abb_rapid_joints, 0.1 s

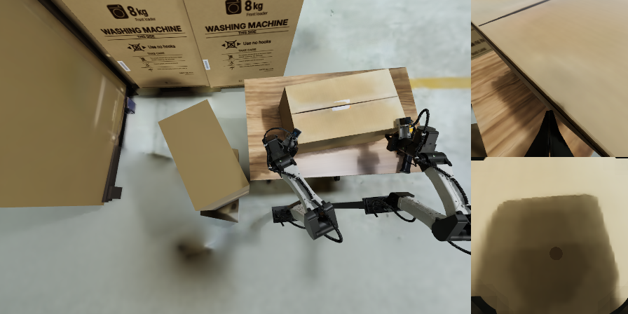R joints -4 64 45 -31 -9 -3, 310 -227 148, 65 10 -76, 7 -99 -8, 0. L joints 20 78 53 -36 45 50, 329 224 162, 57 -54 -61, -68 -74 1, 0. Camera 47 456 1193, 22 3 -97, -10 -99 -5
T_ROB_R: MoveAbsJ [-4.3,63.7,44.8,-31.0,-8.6,-3.2], vmax, fine, tool0;
T_ROB_R: g_MoveTo 0.0;
T_ROB_L: MoveAbsJ [20.4,77.6,53.0,-35.6,45.0,49.8], vmax, fine, tool0;
T_ROB_L: g_MoveTo 0.0;

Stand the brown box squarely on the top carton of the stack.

T_ROB_R: MoveAbsJ [-10.2,72.8,50.5,-22.2,-17.1,-10.1], vmax, fine, tool0;
T_ROB_L: MoveAbsJ [15.9,72.7,49.6,-32.3,43.9,44.5], vmax, fine, tool0;
